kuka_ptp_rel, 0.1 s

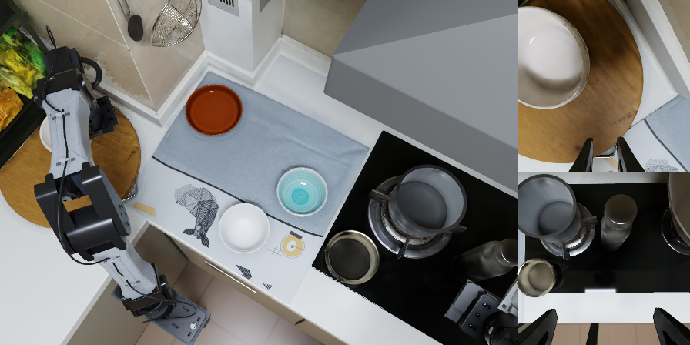R joints -16 73 85 -73 -8 -14, 279 -289 271, 49 0 -87, -1 -100 0, 92. L joints 51 106 89 -63 -3 -4, 241 533 124, 7 16 -98, 82 -58 -3, 24. Camera 42 7 1055, 29 17 -94, 51 -86 0

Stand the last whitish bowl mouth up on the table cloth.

R: GRIP(92.2)
L: PTP_REL {A1 0.76, A2 2.67, A3 2.94, A4 -0.40, A5 0.58, A6 0.72}
L: GRIP(22.7)
